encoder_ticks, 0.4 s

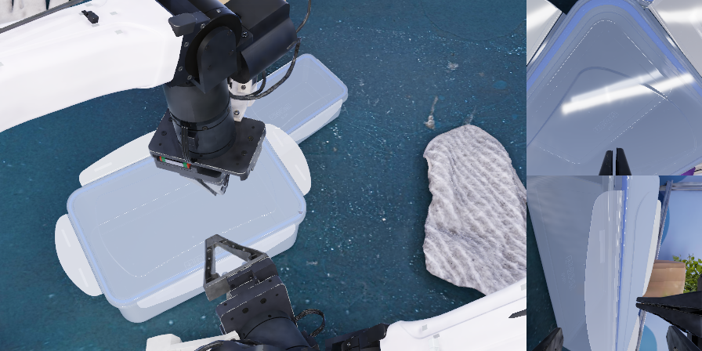R joints 96 93 33 19 55 -57, 128 37 91, 81 44 -38, 32 22 92, 75. L joints -45 105 83 -66 5 -23, 228 51 100, -5 -6 -100, -30 -95 8, 0. Camera -129 -3 731, 50 1 -86, 2 -100 0
3141,3112,2424,2266,2677,1402,75,1535,3242,2992,1300,2104,1791,0

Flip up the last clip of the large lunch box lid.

3096,3135,2446,2309,2642,1357,76,1538,3273,2964,1306,2070,1781,0
